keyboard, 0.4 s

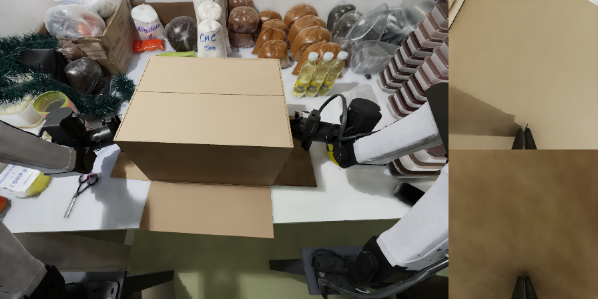R 157 421 335, -96 5 28, -8 90 -43, 0. L -237 440 353, 89 7 44, -13 -90 41, 0. Camera 542, -1 86 52, 100 1 0

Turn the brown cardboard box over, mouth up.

R> a1 w1 L> s2 k1
